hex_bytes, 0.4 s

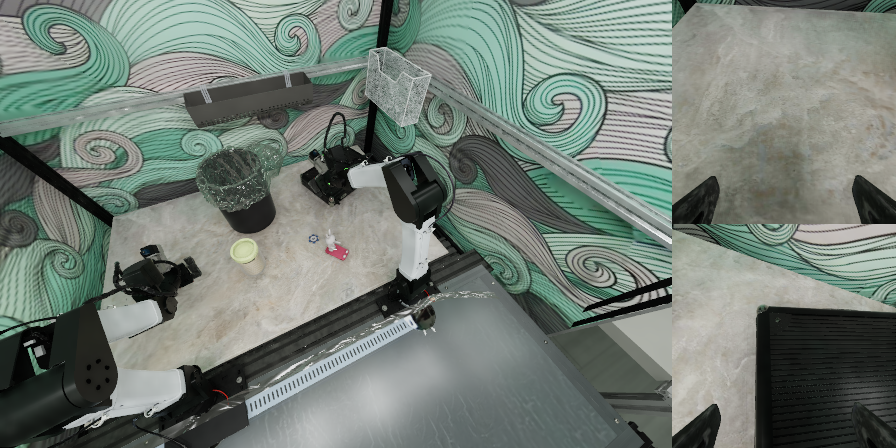R -53 617 662, -41 64 65, 74 -19 65, 96. L -506 666 311, -39 56 73, 87 -4 49, 96. Camera 720, 0 81 59, 100 0 0

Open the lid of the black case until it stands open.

92E82E9877F36CD669000800800800800800800000
